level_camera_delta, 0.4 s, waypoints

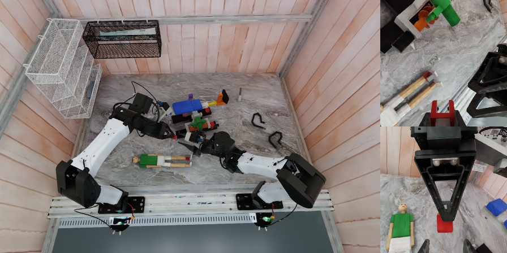R -41 768 372, -93 10 36, 32 -28 91, 33. L -93 765 391, 67 74 5, 68 -58 -45, 22. Camera 966, -1 87 49, 100 1 0

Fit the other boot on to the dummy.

R543532427505507467501 L523537483506528521478
